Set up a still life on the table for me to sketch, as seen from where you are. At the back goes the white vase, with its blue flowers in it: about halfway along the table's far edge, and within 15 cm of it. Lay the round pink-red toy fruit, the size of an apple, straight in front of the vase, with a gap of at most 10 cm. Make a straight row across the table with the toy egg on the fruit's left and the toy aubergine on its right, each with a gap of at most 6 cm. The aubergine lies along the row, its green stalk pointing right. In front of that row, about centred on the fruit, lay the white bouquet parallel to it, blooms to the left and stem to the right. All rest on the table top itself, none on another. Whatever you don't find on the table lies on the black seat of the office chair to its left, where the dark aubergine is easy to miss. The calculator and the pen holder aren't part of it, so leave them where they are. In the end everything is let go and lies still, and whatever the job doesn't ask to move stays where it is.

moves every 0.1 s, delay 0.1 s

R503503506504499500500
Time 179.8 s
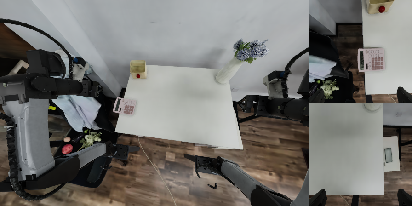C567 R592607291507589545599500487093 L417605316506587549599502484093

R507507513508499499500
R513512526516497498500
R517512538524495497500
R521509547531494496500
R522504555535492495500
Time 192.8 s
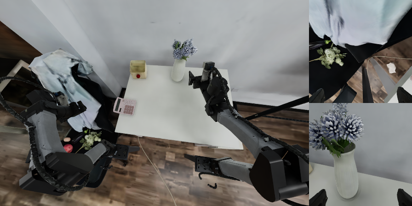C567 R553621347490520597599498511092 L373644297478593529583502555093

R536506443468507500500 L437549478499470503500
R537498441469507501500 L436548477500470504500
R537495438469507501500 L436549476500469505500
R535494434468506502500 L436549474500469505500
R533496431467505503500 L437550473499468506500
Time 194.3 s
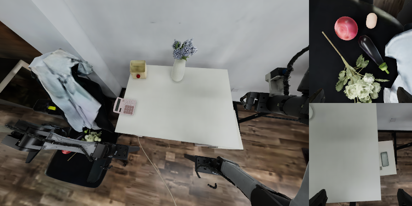C567 R595607294511587548599496484092 L307711264459590485479507598093

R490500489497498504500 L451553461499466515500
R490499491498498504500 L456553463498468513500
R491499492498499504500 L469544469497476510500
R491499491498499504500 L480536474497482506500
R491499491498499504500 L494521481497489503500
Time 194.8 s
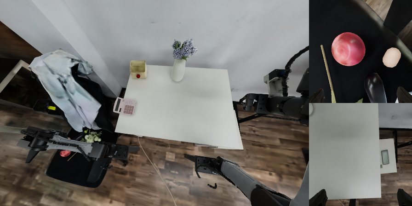C567 R594607293510588547599496485092 L288732254453583470447500585093

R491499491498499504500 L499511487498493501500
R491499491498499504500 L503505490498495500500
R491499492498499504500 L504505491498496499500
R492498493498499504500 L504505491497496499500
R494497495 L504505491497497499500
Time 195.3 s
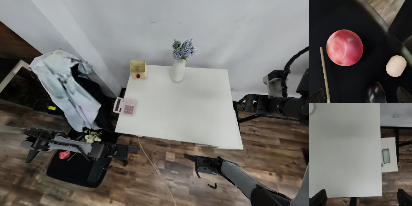C567 R594608292509589546599497486092 L287734252453582468442499582093

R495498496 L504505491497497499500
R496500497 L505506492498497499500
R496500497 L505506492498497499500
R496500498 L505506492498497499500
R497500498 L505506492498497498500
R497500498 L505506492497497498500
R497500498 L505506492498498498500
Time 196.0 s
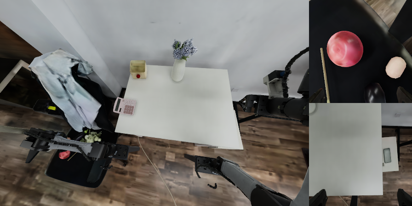C567 R593607292508589545599498486092 L286734252452582467442498581093

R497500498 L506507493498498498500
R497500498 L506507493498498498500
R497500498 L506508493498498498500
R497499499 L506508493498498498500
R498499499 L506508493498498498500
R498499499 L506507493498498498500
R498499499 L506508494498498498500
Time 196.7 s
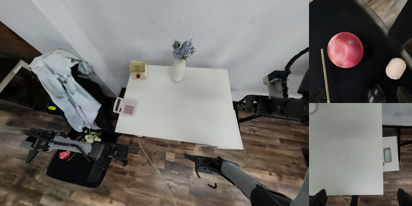C567 R593607292507589545599499486092 L286734251452581467441499581093

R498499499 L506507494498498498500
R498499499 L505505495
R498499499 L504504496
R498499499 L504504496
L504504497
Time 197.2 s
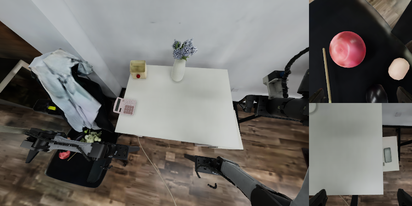C567 R593607291507589545599499486092 L287735251453581466441500580093

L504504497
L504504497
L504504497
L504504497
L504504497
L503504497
